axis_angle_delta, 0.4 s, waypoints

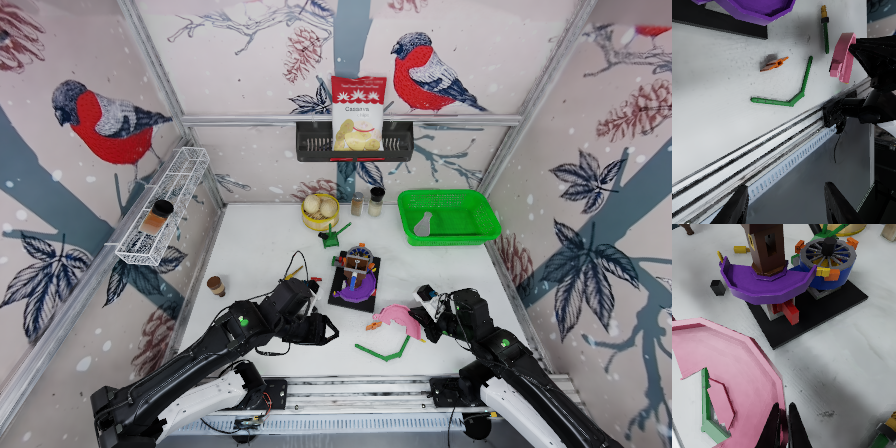R 182 -161 132, 53 61 -59, 73 -68 -5, 6. L 103 90 200, 9 -65 -75, -20 -75 63, 50. Camera -127 74 901, 65 -1 -76, -1 -100 1

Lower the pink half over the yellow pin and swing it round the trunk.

right position: -0.7 7.9 2.0; rotation: 0.15 -0.48 0.87 25.3; gripper: 0.0
left position: 0.0 0.0 0.0; rotation: -0.70 -0.16 -0.69 0.5; gripper: 5.1
